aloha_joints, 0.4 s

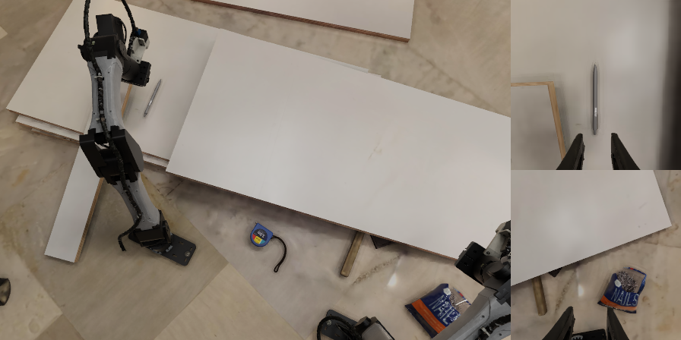R joints -26 77 92 -83 -5 -13, 252 -416 267, 37 -8 -93, -21 -98 1, 33. L joints 34 114 117 -74 7 24, 383 543 193, 32 7 -94, 16 -99 -2, 27. Camera -19 -7 1100, 30 14 -95, 42 -91 0
[0.593, 1.997, 2.035, -1.290, 0.123, 0.417, 0.29, -0.449, 1.352, 1.613, -1.455, -0.087, -0.226, 0.35]

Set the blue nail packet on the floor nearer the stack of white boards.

[0.240, 1.551, 1.632, -1.226, 0.062, 0.141, 1.00, -0.694, 1.470, 1.516, -1.435, -0.051, -0.299, 0.34]
